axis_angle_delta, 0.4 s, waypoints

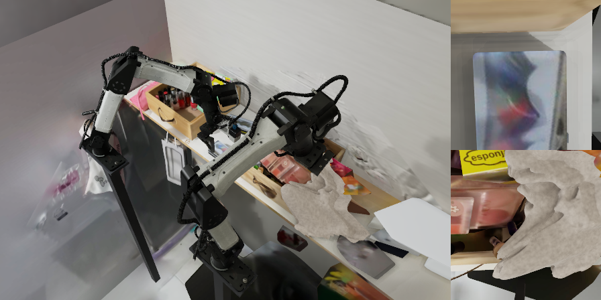R 269 -358 306, 47 -1 -88, -3 -100 0, 94. L 296 -24 78, -3 -36 -93, -100 2 3, 88. Camera -293 -592 1014, 47 44 -77, 68 -73 0

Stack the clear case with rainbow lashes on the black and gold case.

right position: 0.0 0.0 0.0
left position: 0.3 -0.3 -3.8; rotation: 0.43 -0.56 0.71 1.4; gripper: 8.8
